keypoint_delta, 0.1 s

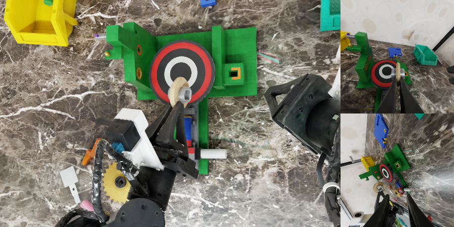R -20 537 55, -57 74 36, 56 67 -49, 36. L -175 548 46, 20 29 94, 96 -23 -14, 8. Camera 692, -31 95 8, 95 32 0

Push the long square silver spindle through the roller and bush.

R517528513515512507533511510 L505506513470504507483496502
